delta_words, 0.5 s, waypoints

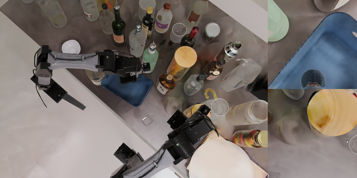R 226 908 63, 30 88 35, 75 1 -66, 92. L 10 1041 298, 42 90 5, 14 -1 -99, 43. Camera 1218, 1 98 22, 100 -1 0

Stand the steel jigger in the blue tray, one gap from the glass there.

R right 0 L right 5 down 52 away 1 tipaway 1 ccw 1 tipleft 1 close 4
